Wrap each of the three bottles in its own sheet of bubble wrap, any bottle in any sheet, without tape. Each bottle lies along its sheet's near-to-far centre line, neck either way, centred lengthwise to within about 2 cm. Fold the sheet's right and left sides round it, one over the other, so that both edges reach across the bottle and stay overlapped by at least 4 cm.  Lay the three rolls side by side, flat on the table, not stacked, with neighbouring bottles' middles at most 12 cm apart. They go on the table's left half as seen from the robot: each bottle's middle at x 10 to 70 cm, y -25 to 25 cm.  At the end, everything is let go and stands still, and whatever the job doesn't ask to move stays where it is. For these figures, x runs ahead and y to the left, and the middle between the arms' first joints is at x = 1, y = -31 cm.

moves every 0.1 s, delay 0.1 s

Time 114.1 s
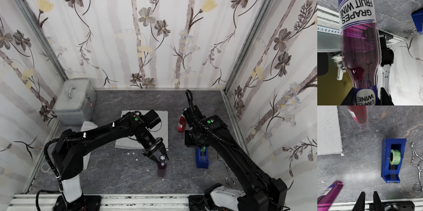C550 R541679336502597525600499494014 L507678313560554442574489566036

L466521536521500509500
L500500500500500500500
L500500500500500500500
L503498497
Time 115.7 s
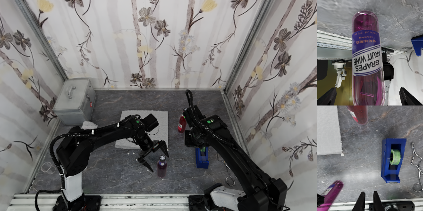C550 R541679336502597525600499494014 L504692316557559443573494568093

L508517495492500500500
L507518495491500501500
L506518495491500501500
L506517496492500501500
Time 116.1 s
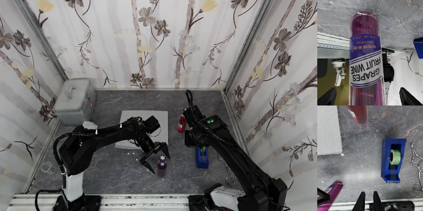C550 R541679336502597525600499494014 L506695315557557441573496568093

L506516495492500501500
L505515496492500501500
L504513497493500500500
L503511498494500500500
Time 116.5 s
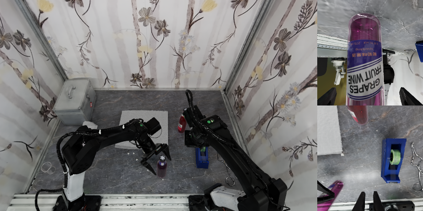C550 R541679336502597525600499494014 L507697314557556440573498568093

L502509498494500501500
L502509498495500501500
L502509498495500501500
L502509498495500501500
L501509498495500501500
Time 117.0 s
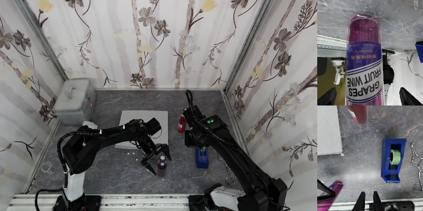C550 R541679336502597525600499494014 L507697314557556440573498568093

L501509498495500501500
L501509497495500501500
L501509498495500501500
L501508498495500501500
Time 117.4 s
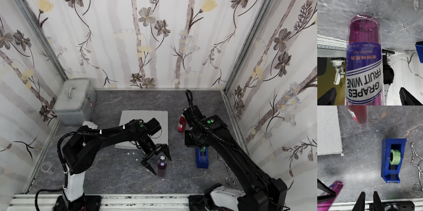C550 R541679336502597525600499494014 L507698314557556440573498568093

L501508498495500501500
L501507498495500501500
L501508498495500501500
L501508498495500501500
L502508498495501501500
L501507498495501501500
L501507498495501501500
L502507498495501501500
L502507498495500501500
L502507498495500501500
L502507498495501501500
L501507498495501500500
L501507498495501500500
L501507498495501501500
L501507498495500501460
L501507498495500501460
L501507498495501501460
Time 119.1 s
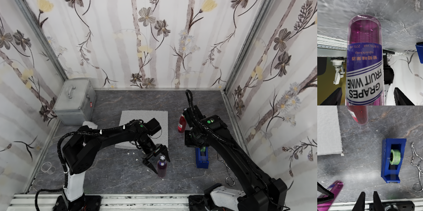C550 R541679336502597525600499494014 L507698314557555440573499568055

L501507498495501500480
L502507499496501500488
L502507499495500500488
L502507499495500500488
